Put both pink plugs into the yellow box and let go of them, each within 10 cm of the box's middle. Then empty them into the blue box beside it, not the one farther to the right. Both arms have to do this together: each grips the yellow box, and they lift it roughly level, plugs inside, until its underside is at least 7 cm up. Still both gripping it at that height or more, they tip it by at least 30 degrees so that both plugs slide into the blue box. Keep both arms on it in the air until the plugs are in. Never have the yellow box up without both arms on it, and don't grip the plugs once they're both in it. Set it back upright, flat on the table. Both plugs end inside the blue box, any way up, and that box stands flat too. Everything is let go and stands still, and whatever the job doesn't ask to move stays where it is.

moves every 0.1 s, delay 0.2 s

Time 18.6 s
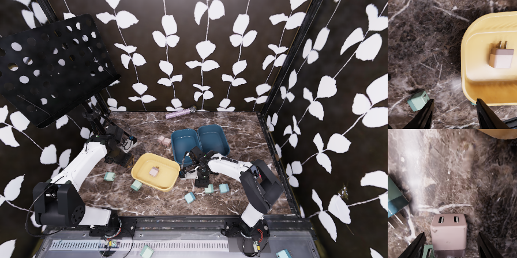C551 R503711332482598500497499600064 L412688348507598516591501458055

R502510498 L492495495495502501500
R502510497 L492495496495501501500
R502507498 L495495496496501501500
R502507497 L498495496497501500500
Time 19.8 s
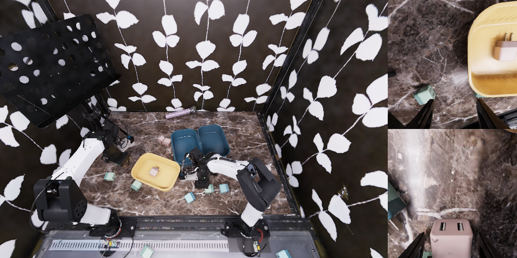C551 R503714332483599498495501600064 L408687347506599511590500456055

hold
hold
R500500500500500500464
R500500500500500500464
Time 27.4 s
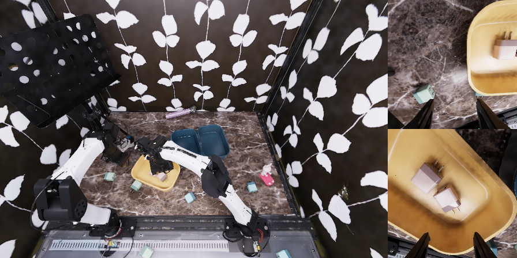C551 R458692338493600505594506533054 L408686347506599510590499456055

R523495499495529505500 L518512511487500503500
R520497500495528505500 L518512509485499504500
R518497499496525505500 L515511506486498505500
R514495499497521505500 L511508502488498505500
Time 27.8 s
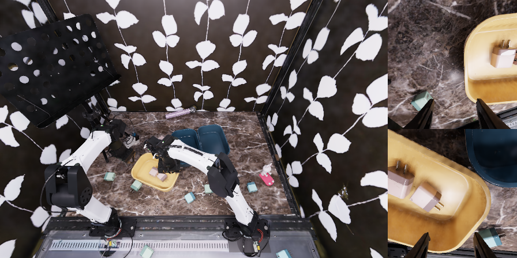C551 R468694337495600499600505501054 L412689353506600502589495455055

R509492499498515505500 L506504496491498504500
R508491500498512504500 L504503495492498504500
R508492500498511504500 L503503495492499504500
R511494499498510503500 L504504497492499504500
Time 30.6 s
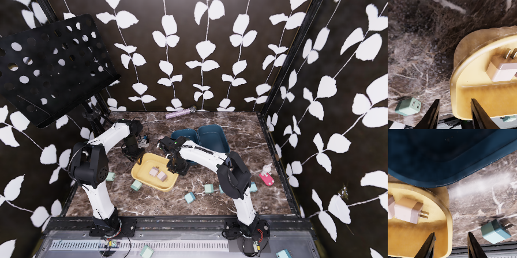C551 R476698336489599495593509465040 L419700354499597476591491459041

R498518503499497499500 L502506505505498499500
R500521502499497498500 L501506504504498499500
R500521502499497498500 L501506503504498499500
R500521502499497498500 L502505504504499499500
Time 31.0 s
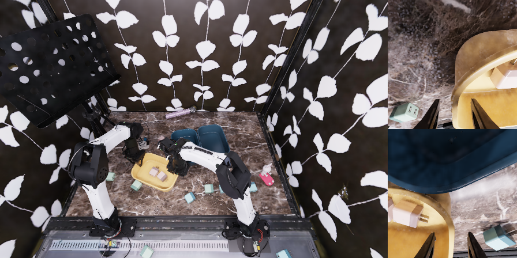C551 R476700337488599496594510466040 L419703353499597477592491461041

R500521503499497498500 L502506503504499499500
R500518502499497498500 L502503504504499498500
R501516502498497498500 L501500505504499498500
R501513501498498498500 L502498506504499498500
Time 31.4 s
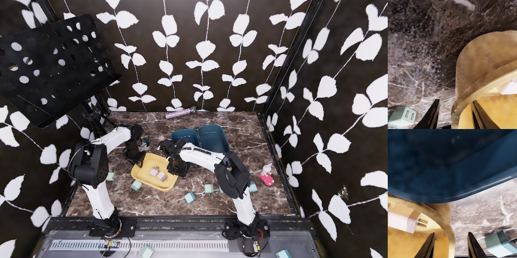C551 R476703337488599496594510467040 L419706352499597477592492462041

R501512501498498497500 L502497505504499498500
R501512500498498497500 L502497504504500498500
R501512500498498497500 L502497504503500498500
R501508501 L502496504503500499500
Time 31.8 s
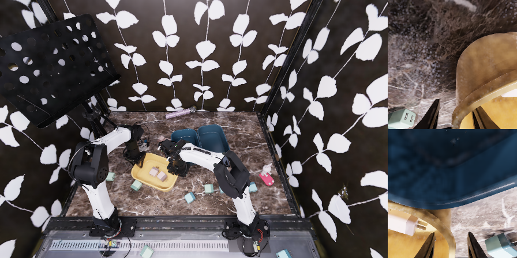C551 R476704337488599496594510468040 L419707353500598478592492462041

R500503501 L502495503503500499500
R499499502 L502495503
R499498501 L501497502
R499498501
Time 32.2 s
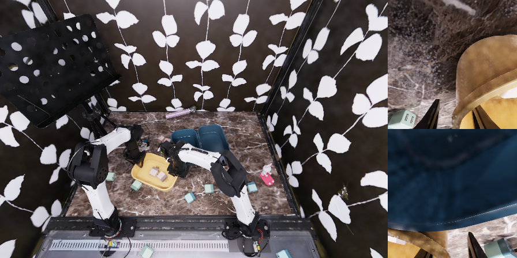C551 R476707337490599494595507469040 L419706353500598480592492462041

hold
hold
hold
hold
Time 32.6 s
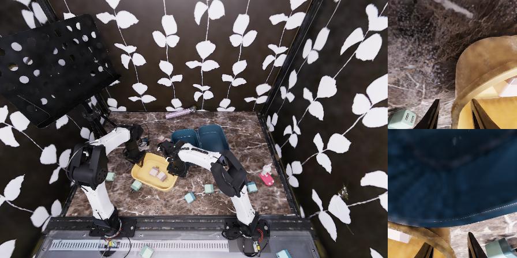C551 R475706338490599495595508469040 L419706354501598481592492462041

hold
hold
hold
R500500500501500500460 L500501500500500500460
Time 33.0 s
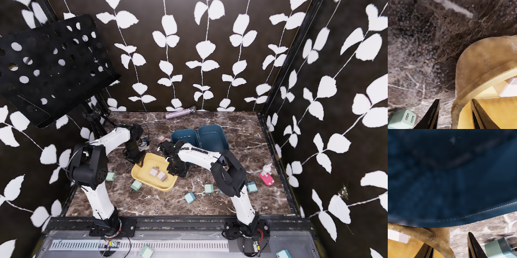C551 R476706338490599494595508469040 L419706354501598481592492462041

R500500500501500500460 L500501500500500500460
R500500500501500500482 L500500500500500500482
R500500501501500501492 L501500499499500499493
R500500501501500501492 L501500499499500499493
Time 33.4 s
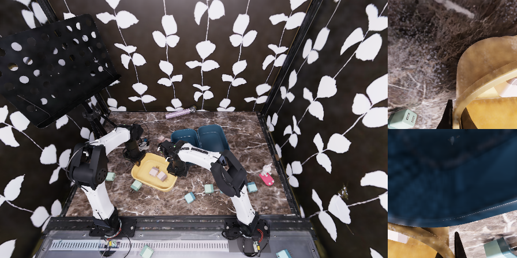C551 R476706337490599494595507469008 L419706354500598481592492461008

R500500500501500501492 L501500499499500499493
R500493500 L502493499
R501485500 L502485499
R503468499502500500492 L504468498501500499493
R506450497503500499492 L507452496
R512436494505500498492 L512439491503499497493
R517428491506501497492 L516432486505499496493
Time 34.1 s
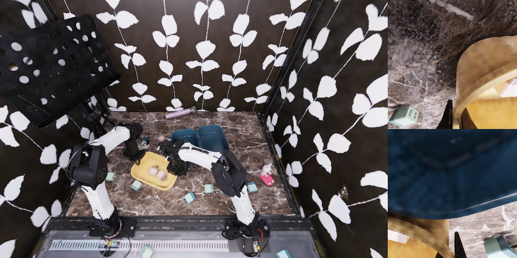C551 R476704338490599495595508469008 L419702355500598482592493461008

R521428492508499496492 L519433485507498495493
R523431495509499496492 L520436487508497495493
R523444509511496496492 L520450496510495495493
R522456520513494496492 L519462504511493494493
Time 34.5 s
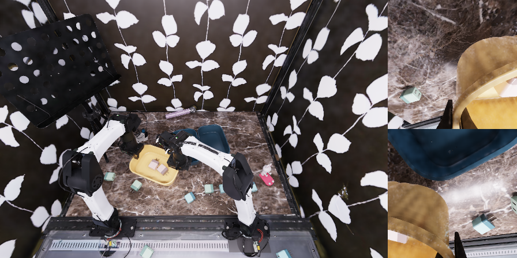C551 R479687338493600501595507471008 L422686354502599488592493461008

R519467525512493496492 L516473508511492494493
R518473532514491496492 L516478515513491495493
R518473539517490496492 L517479519516490494493
R515477537516491497492 L514481519516490495493
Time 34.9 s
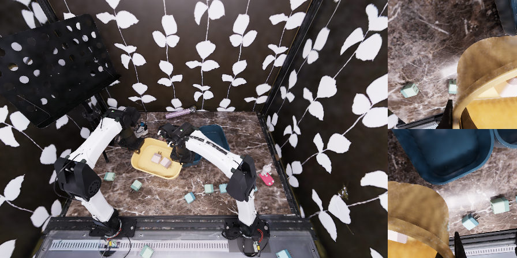C551 R485673342497599512597505477008 L428673355507600499594493466008

R515477541518490497492 L514481522518490496493
R515476543520489497492 L515480524519489496493
R514477539519490498492 L514481521518491496493
R515476542520490498492 L515482523519490496493
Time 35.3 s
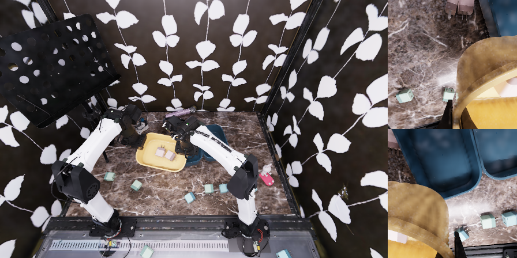C551 R490669351499598521599504486008 L431670359510599510596493473008

R514477544522489498492 L516483524520489497493
R512480540519491499492 L514485522518491497493
R512479543521490500492 L515485525520490498493
R512478547523489500492 L515484528522489498493
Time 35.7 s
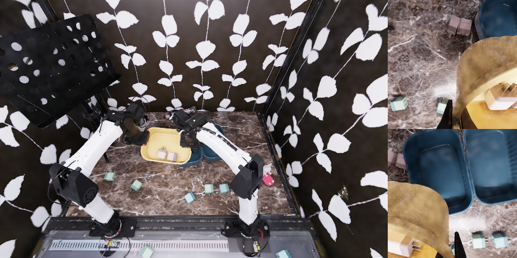C551 R495665362498593536600503497008 L436667365511596526598494483008

R509479541521491501492 L513484525520491498493
R508477545524491501492 L512483530523492499493
R507475549526491501492 L511481535526491499493
R505476541523492502492 L509482530522493499493
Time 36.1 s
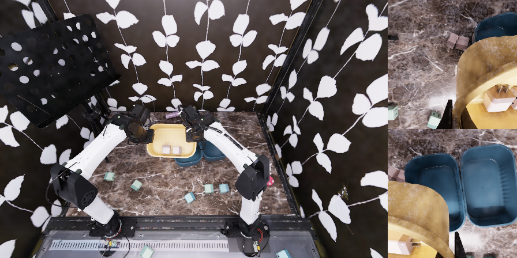C551 R499664373495588547600502507008 L440666370508592539599495491008

R505473545526493502492 L509480536525494499493
R504471549529493503492 L509478542528494500493
R503473540524494502492 L507481535524496500493
R503471544526494502492 L508479538526495500493
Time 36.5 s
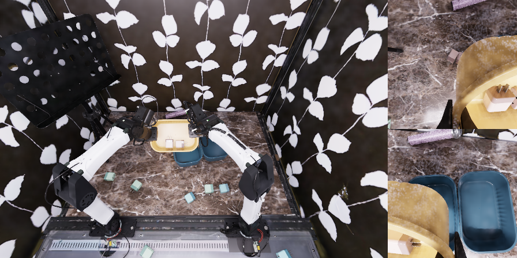C551 R501664382491581558599501513008 L443666376505586551600496497008

R504470548528494503492 L509479543528495500493
R506474554531493504492 L511482548531494501493
R508474557533493504492 L513482552532494502493
R508473559534493504492 L514481554534494502493
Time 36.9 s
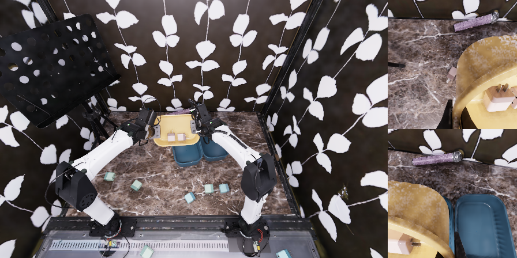C551 R503663394486568572598500519008 L445666385501574567600498502008

R506472560535492505492 L512480555534493503493
R502475548535492506492 L507482544535493504493
R500477535535493507492 L506482533535494504493
R499475514535494506492 L504480516535496504493
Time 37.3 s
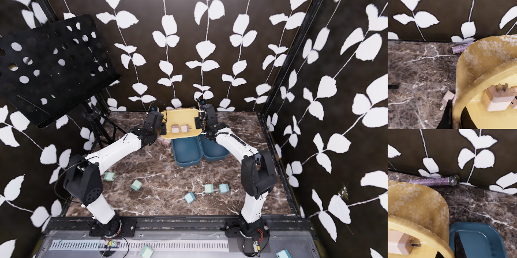C551 R507663407482552584597497523008 L449667396497559581600499505008

R498469503536496507492 L502475507535496504493
R499466495535497506492 L502471501534497504493
R500462492534498506492 L502468498533498503493
R500460491532498505492 L502467498531498502493
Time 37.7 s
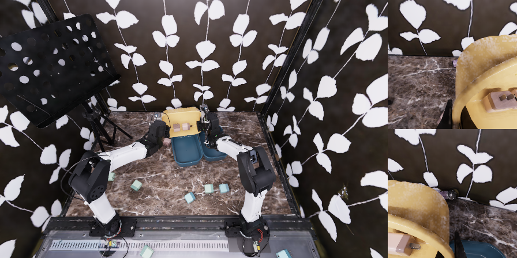C551 R508668412476528593596495526008 L450672400492536593600503507008

R500462489531498505492 L502468496529498501493
R500466489529499505492 L501472495528498501493
R500471488528499505492 L500475492526498501493
R500474487526499504492 L499478491525497501493
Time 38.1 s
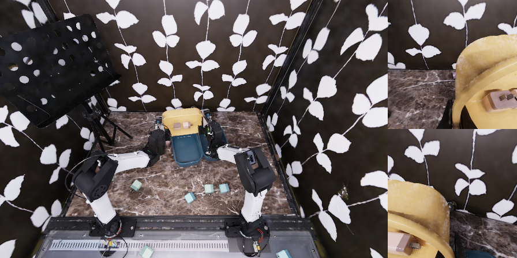C551 R510666409475507597597493525008 L452670399492515598600505507008

R499474486524498504492 L498478491523497500493
R498474487522498504492 L497478491521497500493
R498476487520498504492 L497479490519497500493
R498479487519499504492 L496482490518497500493
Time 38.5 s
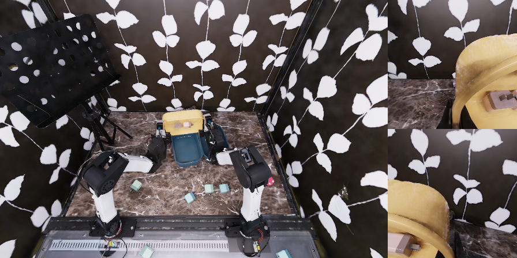C551 R511665407476491597597492524008 L453670397492499600599506508008

R498482486518499503492 L496485489517497499493
R497483487516499503492 L496486490515497499493
R496482489513498502492 L495485491512498498493
R495482491511498502492 L494485493509498498493
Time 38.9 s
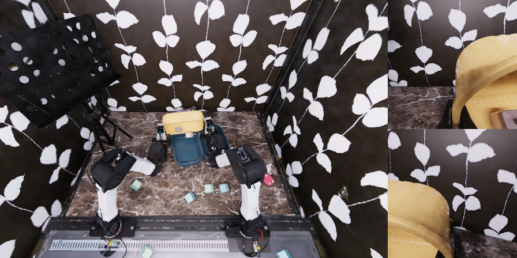C551 R512665405476480595597491523008 L453669396492488599599507509008

R495484492508498501492 L495487494507498498493
R495487493507498501492 L495490495506498497493
R496488494506498501492 L495492495505498497493
R496490495505499501492 L496494496504498497493
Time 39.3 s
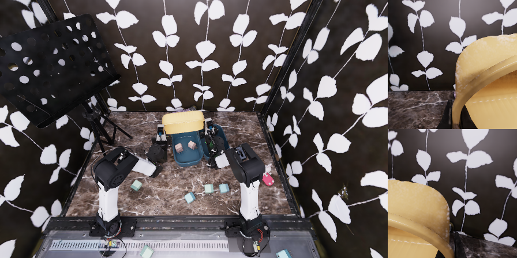C551 R511663404476475594597491523008 L453667395492482598599508510008

R497493496504499501492 L496496497503498497493
R498495497503499501492 L497498498502499497493
R499497498 L498499499
R499498499
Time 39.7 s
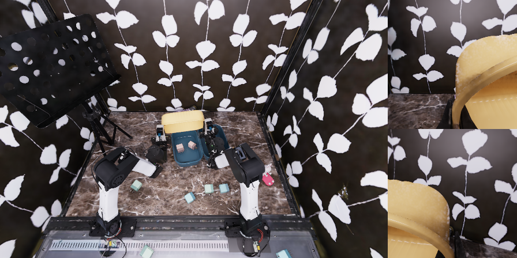C551 R511661403476471593597490522008 L453666394491479597599507510008

hold
hold
hold
R499498504496499500492 L499499504495500498493
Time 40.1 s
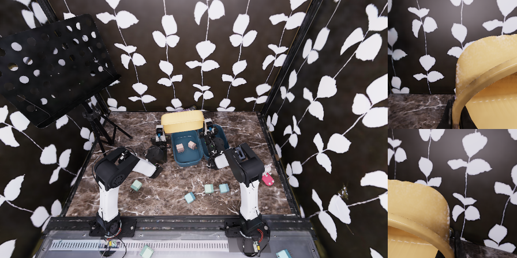C551 R511660402476470592597490522008 L453665393491478597599506511008

R498496508491499499492 L498497507491500498493
R497493515484499498492 L498494512484500497493
R496485520480499497492 L498487516480500496493
R496482524477500496492 L498485519477500496493
R496490525474500495492 L499492520474501496493
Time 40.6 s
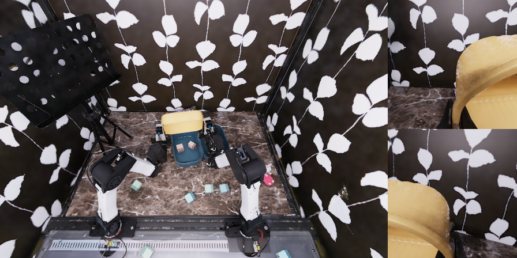C551 R510662404475479594597490524008 L452667395489488599599505511008

R497502525470500495492 L499504518471502497493
R498509523468500495492 L500510516469503497493
R499508517467501495492 L500508511469504497493
R499505511467502495492 L500504506469505497493
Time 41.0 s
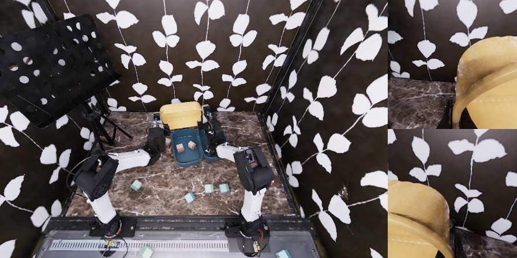C551 R508655412474495596596491526008 L450661401487506599599501513008

R497505490467503496492 L497503488469506498493
R496508471467505497492 L495504472468508498493
R495513454466507497492 L493507458468510499493
R496507444468508497492 L493503452469511498493
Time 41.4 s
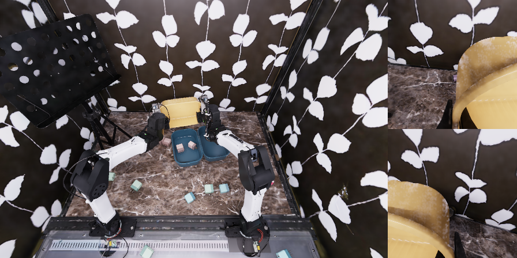C551 R507654418475524594596492527008 L449661406489534593599498513008

R501499455477507497492 L497497463479510498493
R502497454478508498492 L498496462479510498493
R502498451477508498492 L498497460478511498493
R503496459481507499492 L499495467483510499493
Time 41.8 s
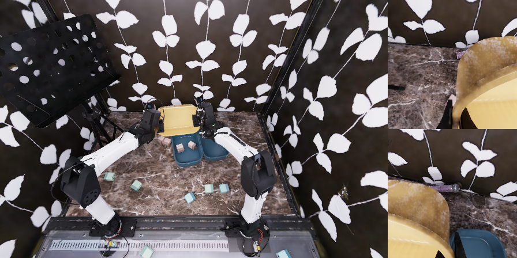C551 R503658406480549585597496525008 L445663396494558581600498509008

R501494454481507499492 L499493463482510499493
R501495449479508499492 L499494459480511498493
R502493457483508500492 L500492466484510499493
R500494454482508500492 L497493464483511499493
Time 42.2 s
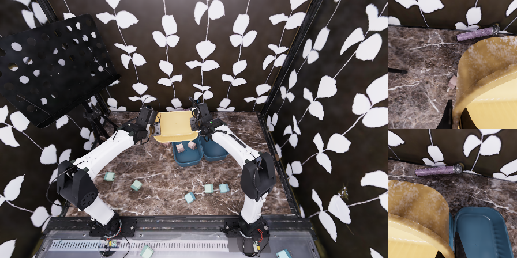C551 R502660396485565575598498521008 L443664387499572569600496505008

R498499450480509500492 L495496461481512499493
R498498457483508500492 L497496467484511499493
R494500456483510501492 L493498467484513500493
R490504453481511502492 L489501467482514500493
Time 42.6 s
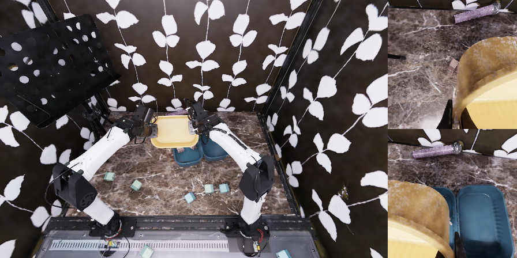C551 R501659385491576564599499515008 L442663379504582556600495500008

R491503458483511502492 L490500471484514500493
R490504455483512502492 L490500470484515501493
R491506452482513502492 L491503469483516501493
R493506456483512502492 L492503472484514501493
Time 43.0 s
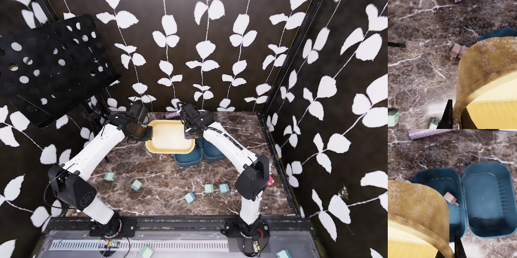C551 R497661375495585553600501507008 L438664372508590543600495493008

R492509455482513503492 L492507472483515501493
R492512453481514503492 L491510471481515501493
R493511456482513502492 L492509473483515501493
R491511455482513503492 L492509472482515501493
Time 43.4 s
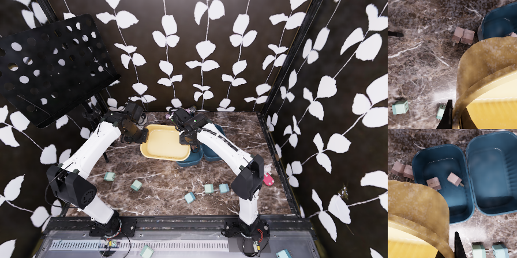C551 R493664364498591541600503498008 L434666366509595530599495485008

R490511453481513504492 L491509471482515502493
R491510456483512503492 L492508472483514501493
R490513455483512504492 L492512471483514502493
R488517455482513505492 L491515470482514503493
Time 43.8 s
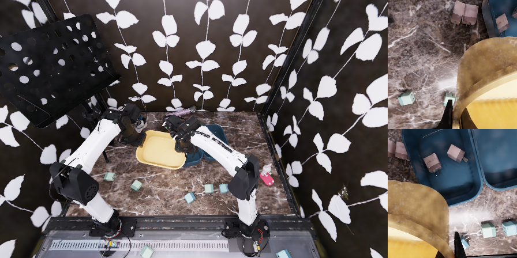C551 R489668353499596527599505487008 L430669361509599514597495476008

R488519456482512505492 L491516471482514503493
R489526464483510504492 L490524475483511502493
R489531472485509504492 L490531480485510501493
R491530479488507503492 L491530484487508501493
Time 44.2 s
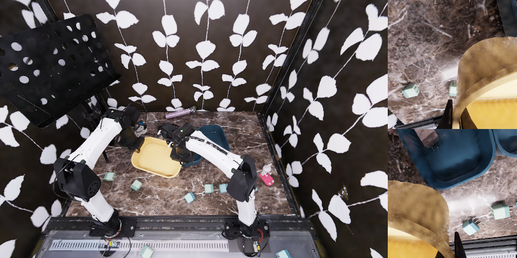C551 R484673344497599515597507478008 L427673356505600502595495469008

R491532488490506502492 L492532491490507500493
R489535496492504502492 L490534496492505499493
R492526498494503501492 L492526496494504499493
R494526499495503501492 L494525497495504499493
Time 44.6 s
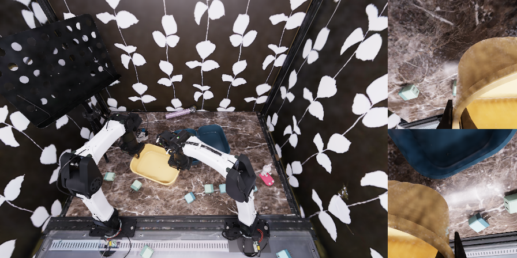C551 R480685338494600504596507472008 L423685354502599490593495464008

R497523500496502501492 L496523497495504498493
R499518499496502500492 L498518496495503498493
R499518499495502500492 L498519495495503498493
R500516499496501500492 L499517495496503497493
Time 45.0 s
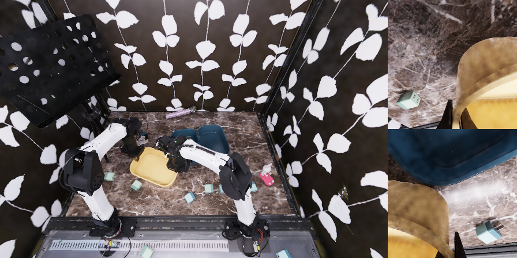C551 R477694338492600501595508471008 L421693355500599487593495463008

R502514498496501500492 L500515493496502497493
R502513497496502500492 L501514493496503497493
R503511497496502500492 L502512493496503497493
R503510497496502500492 L502511493496503497493
